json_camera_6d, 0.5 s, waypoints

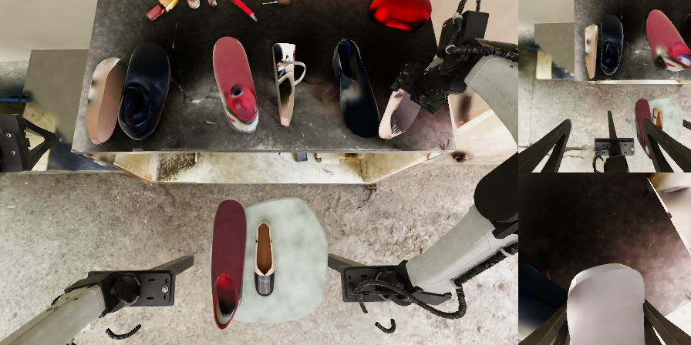R 404 -209 638, 15 -7 99, 83 56 -8, 76. L -355 -49 341, -2 -24 97, 100 0 2, 94. Camera 638, 1 -23 -97
{"right": {"position": [0.404, -0.209, 0.638], "rotation": [0.543, -0.827, -0.146, 0.826, 0.557, -0.084], "gripper": 0.076}, "left": {"position": [-0.355, -0.049, 0.341], "rotation": [-0.001, -0.972, -0.235, 1.000, -0.005, 0.016], "gripper": 0.094}}

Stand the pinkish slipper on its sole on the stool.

{"right": {"position": [0.400, -0.215, 0.619], "rotation": [0.549, -0.819, -0.167, 0.822, 0.565, -0.068], "gripper": 0.047}, "left": {"position": [-0.354, -0.048, 0.341], "rotation": [-0.002, -0.972, -0.234, 1.000, -0.006, 0.015], "gripper": 0.094}}
